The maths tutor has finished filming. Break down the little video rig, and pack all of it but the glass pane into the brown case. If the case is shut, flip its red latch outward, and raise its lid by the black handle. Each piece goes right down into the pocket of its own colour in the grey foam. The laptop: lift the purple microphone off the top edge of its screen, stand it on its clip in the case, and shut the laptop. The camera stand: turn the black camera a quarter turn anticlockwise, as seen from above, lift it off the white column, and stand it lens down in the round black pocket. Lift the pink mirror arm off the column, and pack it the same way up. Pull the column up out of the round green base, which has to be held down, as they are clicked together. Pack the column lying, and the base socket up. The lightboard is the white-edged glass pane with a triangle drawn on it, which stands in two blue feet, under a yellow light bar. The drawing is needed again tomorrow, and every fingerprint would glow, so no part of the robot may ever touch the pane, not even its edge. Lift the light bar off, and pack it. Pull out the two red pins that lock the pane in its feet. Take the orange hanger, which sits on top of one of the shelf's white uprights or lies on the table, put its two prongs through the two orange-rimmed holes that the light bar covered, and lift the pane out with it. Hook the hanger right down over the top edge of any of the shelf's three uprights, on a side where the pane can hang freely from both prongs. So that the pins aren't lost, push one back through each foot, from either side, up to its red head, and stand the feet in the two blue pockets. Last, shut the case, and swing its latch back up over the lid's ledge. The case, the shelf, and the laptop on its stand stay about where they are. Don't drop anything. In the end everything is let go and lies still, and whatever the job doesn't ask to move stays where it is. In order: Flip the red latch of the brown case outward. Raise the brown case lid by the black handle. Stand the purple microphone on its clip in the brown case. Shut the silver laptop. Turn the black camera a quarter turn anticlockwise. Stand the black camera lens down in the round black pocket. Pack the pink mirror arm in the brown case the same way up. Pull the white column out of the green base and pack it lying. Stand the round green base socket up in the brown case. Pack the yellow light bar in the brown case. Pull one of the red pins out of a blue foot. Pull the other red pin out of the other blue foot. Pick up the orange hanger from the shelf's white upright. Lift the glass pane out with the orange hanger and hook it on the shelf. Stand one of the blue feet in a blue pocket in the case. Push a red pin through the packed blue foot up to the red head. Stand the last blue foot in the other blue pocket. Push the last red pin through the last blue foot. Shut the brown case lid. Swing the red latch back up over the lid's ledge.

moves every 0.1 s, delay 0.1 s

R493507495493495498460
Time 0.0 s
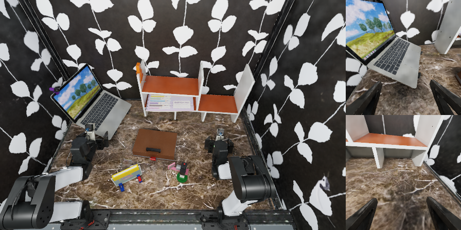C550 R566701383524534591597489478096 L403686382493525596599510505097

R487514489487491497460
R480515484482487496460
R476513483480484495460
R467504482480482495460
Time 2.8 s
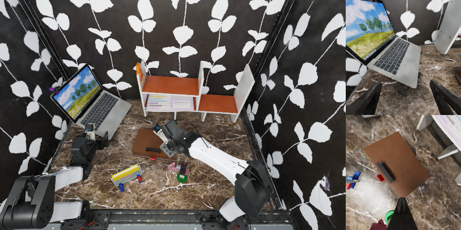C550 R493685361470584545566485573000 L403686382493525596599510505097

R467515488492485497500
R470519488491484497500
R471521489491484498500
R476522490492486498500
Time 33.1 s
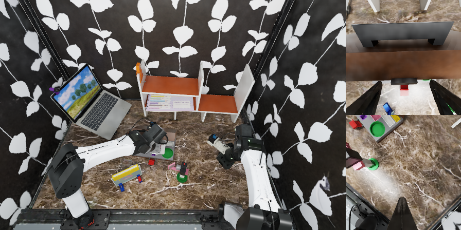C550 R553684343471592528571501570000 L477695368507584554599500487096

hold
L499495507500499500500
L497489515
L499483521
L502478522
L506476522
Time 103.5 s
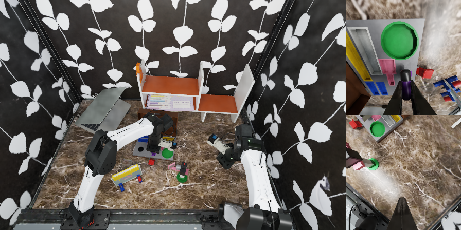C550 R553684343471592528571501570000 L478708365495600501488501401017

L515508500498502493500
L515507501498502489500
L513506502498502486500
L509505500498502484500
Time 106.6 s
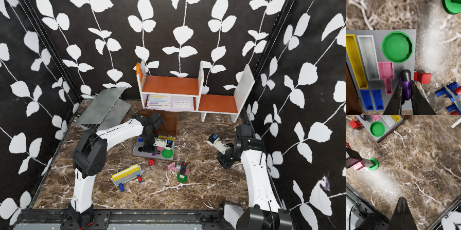C550 R553684343471592528571501570000 L478709364520598495488497401018

L504496505
L505496507503499498500
L506496507503500498500
L506497507503500498500
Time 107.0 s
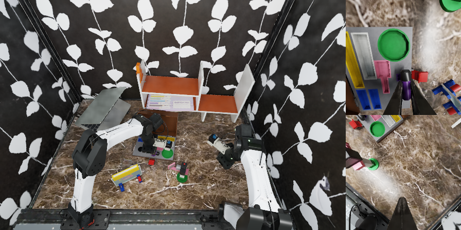C550 R553684343471592528571501570000 L477708363519598494488496401018

L504498506502499498500
L502500504
L502501503
L502501501
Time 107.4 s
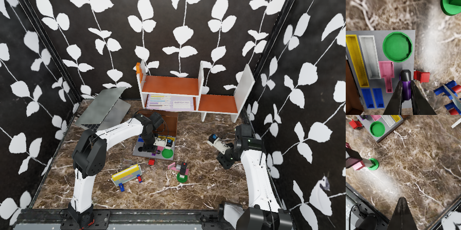C550 R553684343471592528571501570000 L479708364520598496488498401018

hold
hold
hold
hold
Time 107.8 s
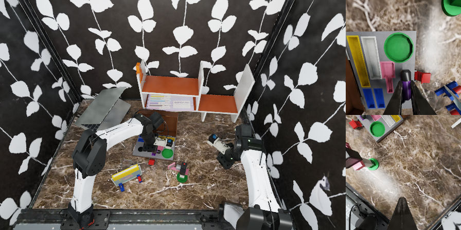C550 R553684343471592528571501570000 L479708364521598496488499401018

L497502500
L494503501499499501500
L495503500
L495503500
L496503499
L496503498
L496503498
L496503498
L497503498
L497503498
L498503497
L498503498
L498503498
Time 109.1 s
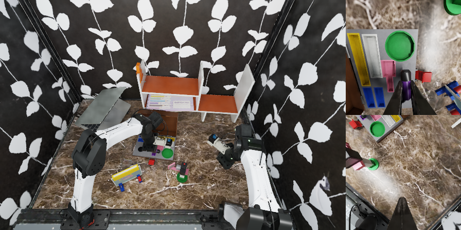C550 R553684343471592528571501570000 L478708365521598496489498401018

L498502498
L499502499
L499501499
L500500500
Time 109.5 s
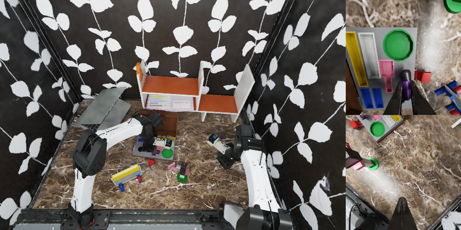C550 R553684343471592528571501570000 L478708364520598495489498401018

hold
L499500501
hold
L499501501
L500502500
L501503500
L502504500
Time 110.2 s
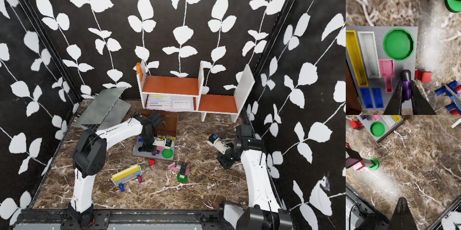C550 R553684343471592528571501570000 L477709364520598495489497401018

L503503500
L503502500
L503501500
L502501501
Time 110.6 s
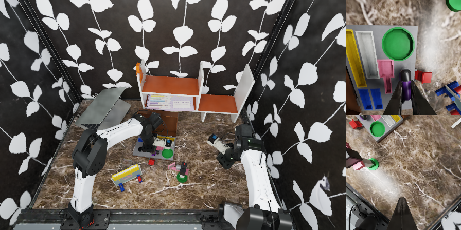C550 R553684343471592528571501570000 L477709364520598495489497401018

L502501501
L502501501
hold
hold
hold
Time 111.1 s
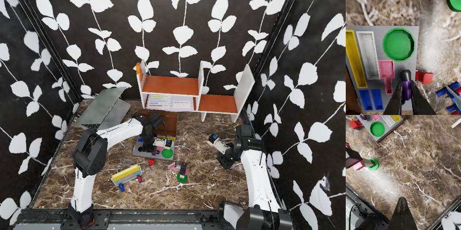C550 R553684343471592528571501570000 L477710365520598495489498401018

hold
L501500499499501501500
L502500499
L503500499
L503501499
L501501500
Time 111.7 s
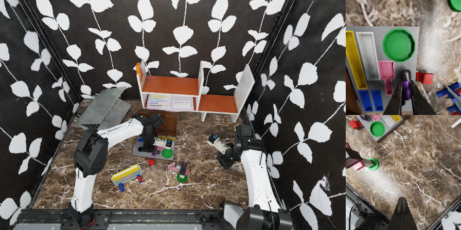C550 R553684343471592528571501570000 L478710365520598495489497401018

L500501501
hold
hold
L500498501
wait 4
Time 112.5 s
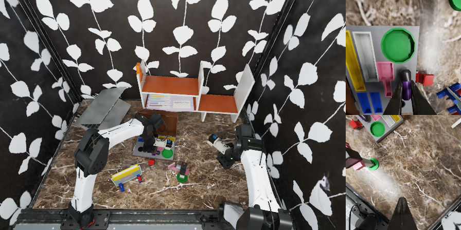C550 R553684343471592528571501570000 L478711365519598494489496401018

hold
hold
hold
hold
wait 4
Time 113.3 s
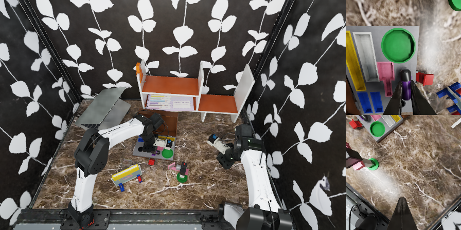C550 R553684343471592528571501570000 L478711365519598494488496401018

hold
L503499501502500496500
L506499501503501491500
L506499501503501489500
L506498499501501488500
L506498500500501488500
L505498499500501488500
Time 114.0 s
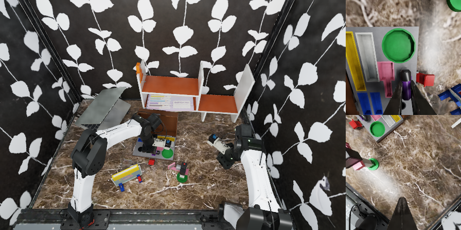C550 R553684343471592528571501570000 L478711365524597495488498401018

L505498499500501487500
L505498499500501487500
L505498499500501488500
L505498499500501488500
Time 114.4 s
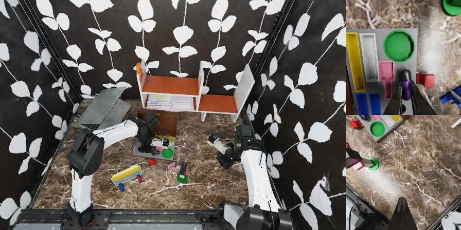C550 R553684343471592528571501570000 L477711365532594494488498401018

L505498499500501488500
L505498499500501488500
L505498498500501488500
L505498498500501488500
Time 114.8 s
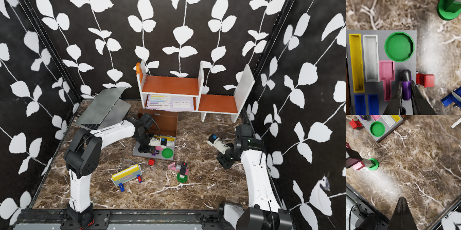C550 R553684343471592528571501570000 L477711365540592493489498401018

L505498498500502488500
L505498499500502488500
L502500498500501490500
L500501498500500492500
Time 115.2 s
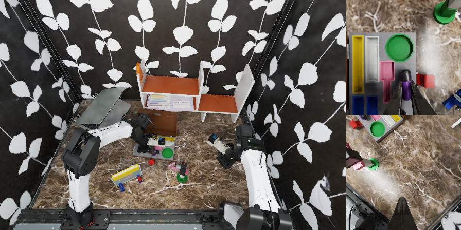C550 R553684343471592528571501570000 L477711365547588492488497401018

L500502498501500494500
L500502497501500496500
L500503497500500497500
L500503497
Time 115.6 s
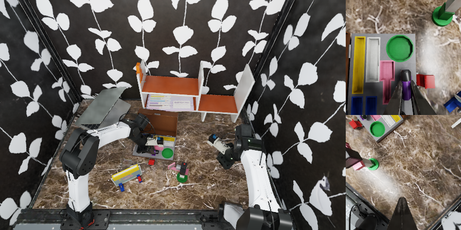C550 R553684343471592528571501570000 L477711365551586492489498401018

L500503497
L500503497
L500503497
L500503497
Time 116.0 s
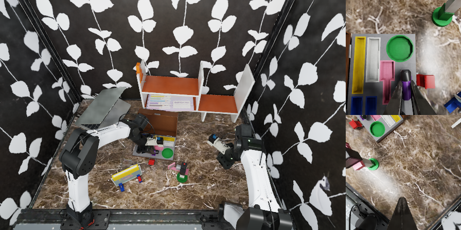C550 R553684343471592528571501570000 L477711365552585492489498401018

L500503497
L499503498
L499503498
L499503498
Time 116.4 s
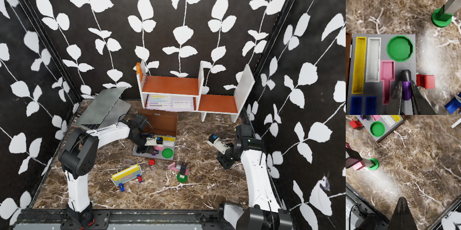C550 R553684343471592528571501570000 L477711365553585492489498401018

L499503498
L499503498
L499502499500500500516
L499501499500499500516
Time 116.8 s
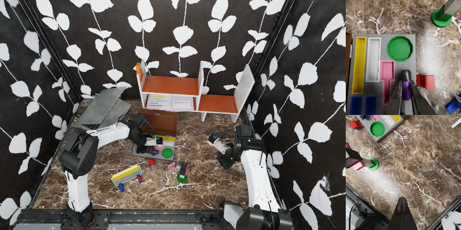C550 R553684343471592528571501570000 L477711365553584492489498401019

L500501499500499500511
L501498501
L501496502
L501496502
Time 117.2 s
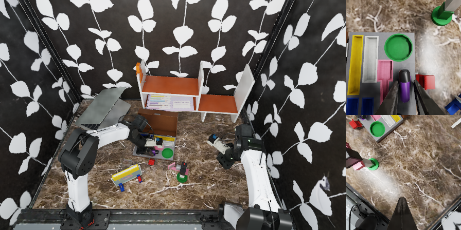C550 R553684343471592528571501570000 L476712364553584492489498401032

L501496501
L501497501
L501497501
L501497501
L501497501
L501497501
L501497501
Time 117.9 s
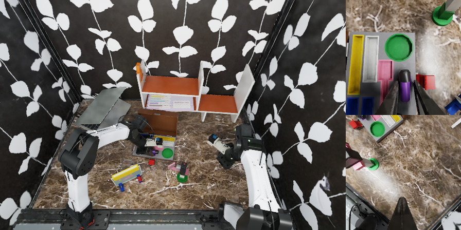C550 R553684343471592528571501570000 L476712364553585492490497401032

L501497501
L501497501
L501497501
L501497501
L501497501
L501498501
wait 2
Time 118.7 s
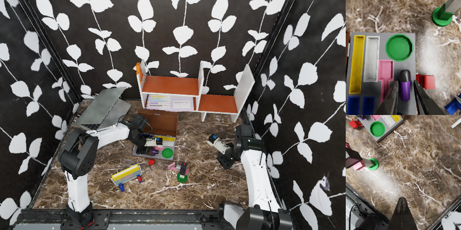C550 R553684343471592528571501570000 L476712364553584493490498401032

hold
L496490497498500501500
L491482493495499503500
L485466503497494501500
L481454512499488499500
L473457518499482499500
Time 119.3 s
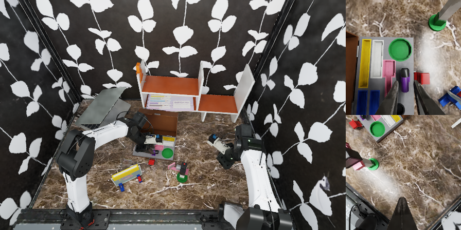C550 R553684343471592528571501570000 L476704365553584494492498400032

L467464521498479499500
L464472522496478500500
L463475524496478500500
L463474527497478499500
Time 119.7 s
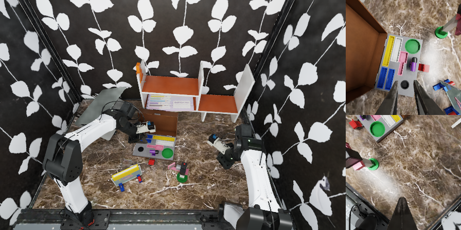C550 R553684343471592528571501570000 L467690373556583506512500401032

L463472528498479499500
L463471530498479499494
L463472531498480499494
L465477529497481499488
